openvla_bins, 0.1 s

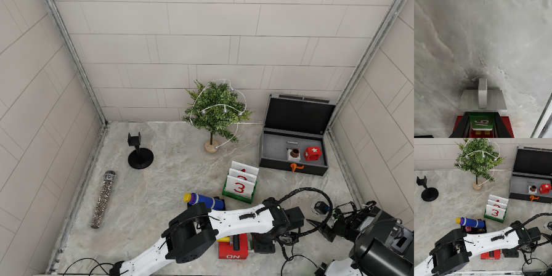R 390 290 900, -53 -9 84, -64 70 -33, 42. L 178 372 852, -2 64 77, -3 77 -64, 26. Camera 922, 1 -65 -76

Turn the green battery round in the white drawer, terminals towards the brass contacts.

128 128 128 128 128 128 112 127 128 128 128 128 128 27
